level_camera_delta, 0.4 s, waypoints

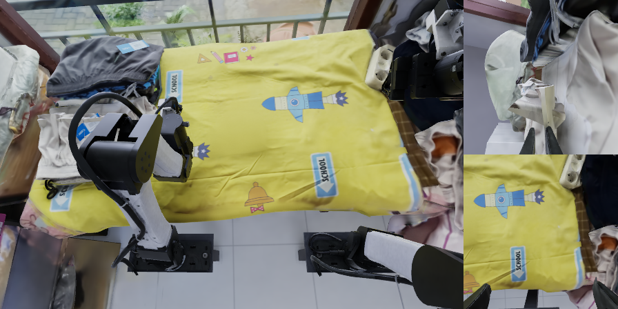R 288 404 284, 2 89 46, 100 0 -4, 92. L -342 636 363, -85 13 51, 22 97 13, 8. Camera 724, -9 92 38, 100 9 0

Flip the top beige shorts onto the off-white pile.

R500500500 L498501498500499500492
